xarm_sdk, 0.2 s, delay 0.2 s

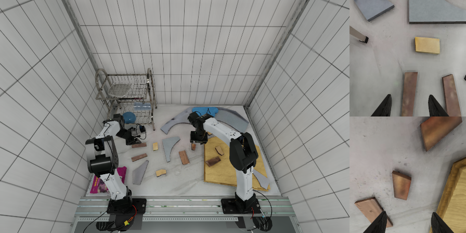R 342 -96 72, 2 3 -100, -7 -100 -3, 52. L 359 281 80, 15 -53 -83, -97 -25 -1, 48. Camera -115 49 892, 64 0 -77, 0 -100 0
right.set_servo_cartesian([342.0, -95.9, 71.5, -178.4, -1.1, -4.3])
right.set_gripper_position(483)
left.set_servo_cartesian([359.4, 281.2, 80.4, -179.1, -33.8, -75.8])
left.set_gripper_position(447)

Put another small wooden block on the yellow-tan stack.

right.set_servo_cartesian([349.4, -81.0, 41.2, -179.3, -0.3, -8.6])
right.set_gripper_position(473)
left.set_servo_cartesian([358.0, 292.8, 42.5, -180.1, -37.7, -80.2])
left.set_gripper_position(440)
